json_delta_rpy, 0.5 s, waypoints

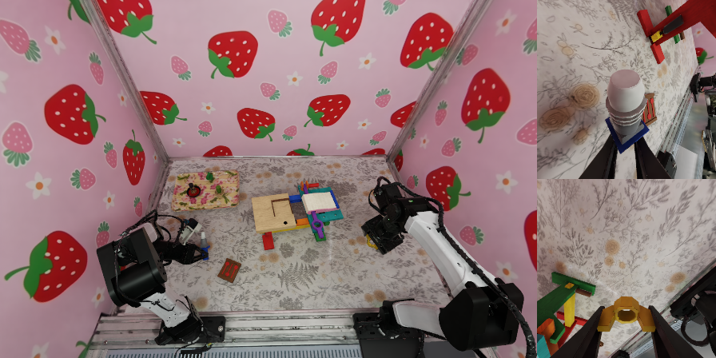R 221 -284 147, 9 2 -100, -89 -45 -9, 57. L 224 301 56, 14 -72 -68, -43 -67 61, 21. Camera -107 71 893, 63 -1 -78, -2 -100 0

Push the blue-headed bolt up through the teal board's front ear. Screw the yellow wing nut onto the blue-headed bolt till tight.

{"right": {"position": {"x": -1.8, "y": 10.0, "z": 28.0}, "rotation": {"roll": -2.3, "pitch": -0.9, "yaw": 27.6}, "grip": 0.17}, "left": {"position": {"x": -0.1, "y": -4.0, "z": -8.0}, "rotation": {"roll": 11.9, "pitch": 26.3, "yaw": 4.1}, "grip": 0.00}}
